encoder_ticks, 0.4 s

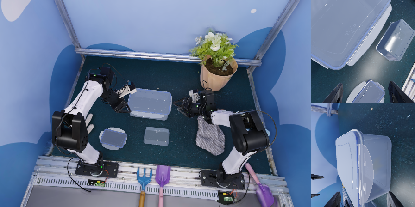R joints 22 99 42 19 -43 53, 347 -72 97, 35 82 -46, -6 -47 -88, 57. L joints -5 88 71 -65 31 51, 277 189 163, 4 -52 -85, -80 -53 28, 57. Camera -192 21 987, 52 2 -85, 8 -100 2
2299,3173,2526,2259,1563,2651,57,1989,3048,2859,1310,2406,2627,57

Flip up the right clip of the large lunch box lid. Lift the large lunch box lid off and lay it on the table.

2292,3187,2546,2228,1538,2628,57,2187,3235,2912,1281,2669,2477,58
